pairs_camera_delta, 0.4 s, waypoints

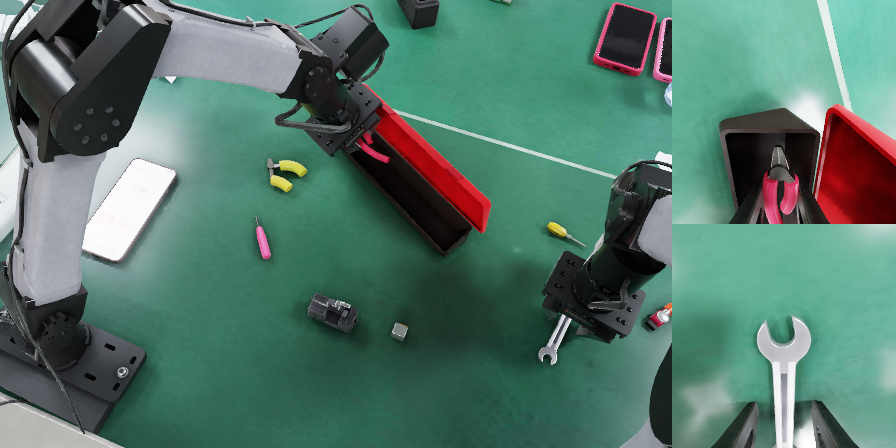R 301 124 724, -2 51 86, 83 49 -27, 40. L 38 -133 846, 35 20 91, 70 -71 -11, 24. Camera 696, 2 -51 -86

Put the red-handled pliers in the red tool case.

R: position x=+0 y=+0 z=+0 grip=-1 | L: position x=+0 y=+4 z=+2 rotation rx=-0.1 ry=-0.2 rz=+0.7 grip=-24
